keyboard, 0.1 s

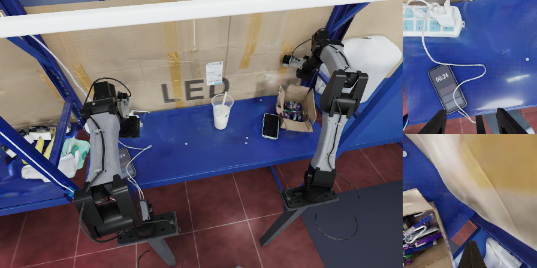R 467 656 870, -3 88 48, 44 -42 80, 0. L -261 603 485, -3 89 46, 100 1 5, 58. Camera 815, 0 79 62, 100 1 0

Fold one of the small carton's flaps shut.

R> f6
